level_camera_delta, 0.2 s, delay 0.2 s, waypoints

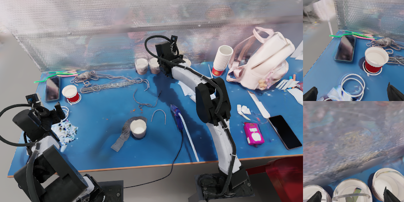R 96 694 729, 23 48 85, 96 4 -28, 76. L -453 674 405, -31 37 88, 94 -1 33, 88. Camera 828, -1 84 54, 100 1 0

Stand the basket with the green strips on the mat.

R500542510493497495501 L501499500499502500500
